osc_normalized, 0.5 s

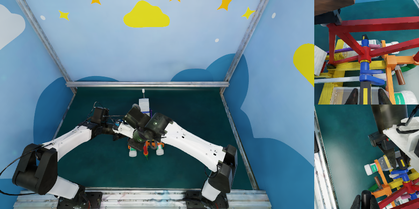R 200 48 235, 16 47 -87, 95 -30 1, 12. L 299 74 140, 12 -86 -50, -99 -8 -11, 27. Camera -99 -61 871, 63 -1 -78, -1 -100 0

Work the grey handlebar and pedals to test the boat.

[-0.081, -0.023, 0.005, 0.007, 0.007, 0.386, 0.99, -0.037, 0.124, 0.069, 0.010, 0.014, -0.008, 0.40]
